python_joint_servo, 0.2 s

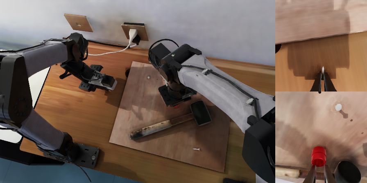R joints 48 121 97 -72 0 14, 245 -26 55, -9 -8 -99, 57 -82 1, 16. L joints 4 103 56 -52 30 107, 257 249 14, -11 -50 -86, -98 19 2, 6. Camera 50 -1 709, 29 17 -94, 22 -97 -11
right.servo_j([0.845, 2.104, 1.691, -1.261, -0.006, 0.243])
right.gripper.move(0.016)
left.servo_j([0.075, 1.795, 0.972, -0.902, 0.529, 1.872])
left.gripper.move(0.006)

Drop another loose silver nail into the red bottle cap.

right.servo_j([0.840, 2.046, 1.680, -1.260, -0.006, 0.250])
left.servo_j([0.073, 1.803, 0.961, -0.897, 0.503, 1.874])
left.gripper.move(0.000)
